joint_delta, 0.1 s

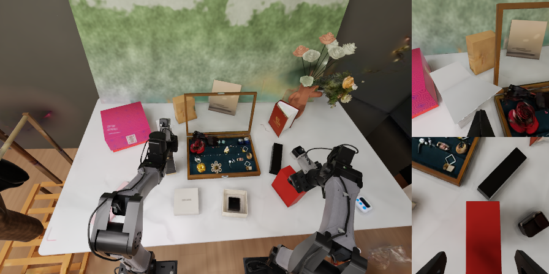R joints -35 75 69 -60 -21 -56, 281 -346 192, 51 9 -86, 39 -91 14, 77. L joints -8 94 56 20 0 -1, 497 163 202, 94 -13 -31, -14 -99 1, 0. Camera -71 43 879, 63 -4 -78, -4 -100 2

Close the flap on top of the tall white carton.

R500500500500500500501 L504501508495503502500
